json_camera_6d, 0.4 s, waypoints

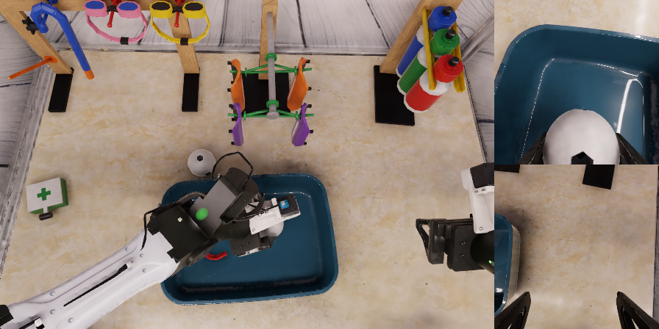R 327 96 535, -5 -20 98, 100 -7 3, 87. L 40 117 662, 61 14 78, 23 91 -34, 63. Camera 754, 0 -34 -94
{"right": {"position": [0.327, 0.096, 0.535], "rotation": [-0.059, -0.978, -0.202, 0.997, -0.067, 0.034], "gripper": 0.087}, "left": {"position": [0.040, 0.117, 0.662], "rotation": [0.755, -0.385, -0.530, 0.228, 0.913, -0.339], "gripper": 0.063}}

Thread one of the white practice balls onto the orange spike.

{"right": {"position": [0.327, 0.096, 0.535], "rotation": [-0.059, -0.978, -0.202, 0.997, -0.068, 0.035], "gripper": 0.088}, "left": {"position": [-0.008, 0.061, 0.626], "rotation": [0.630, -0.542, -0.556, 0.458, 0.838, -0.298], "gripper": 0.049}}
